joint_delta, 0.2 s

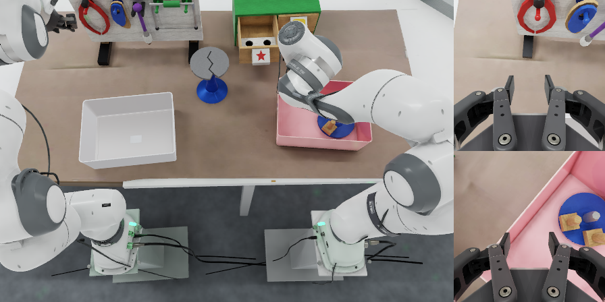R joints 26 -13 -3 -136 -29 122 96, 467 -289 149, 22 -35 -91, -82 -57 2, 56. L joints 3 -27 1 -128 -2 131 4, 527 482 343, 49 4 -87, 8 -100 0, 44. Camera -192 -12 1110, 38 1 -92, 0 -100 -1

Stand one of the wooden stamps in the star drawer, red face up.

R473452503458496454610496 L500500500500500500500499
